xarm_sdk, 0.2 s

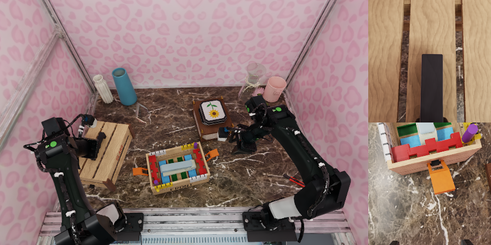R 235 -160 207, -1 47 -88, 100 1 0, 50. L 233 365 236, 52 -11 -85, -18 -98 2, 16. Camera -136 20 940, 55 1 -83, -1 -100 -2
right.set_servo_cartesian([234.6, -160.0, 207.2, -179.8, -28.2, 90.3])
right.set_gripper_position(467)
left.set_servo_cartesian([232.6, 365.0, 235.8, 178.7, -32.0, -9.6])
left.set_gripper_position(151)

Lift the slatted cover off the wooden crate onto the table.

right.set_servo_cartesian([234.7, -160.0, 207.2, -179.8, -28.2, 90.3])
left.set_servo_cartesian([246.1, 406.6, 233.9, 180.1, -34.9, 1.4])
left.set_gripper_position(0)
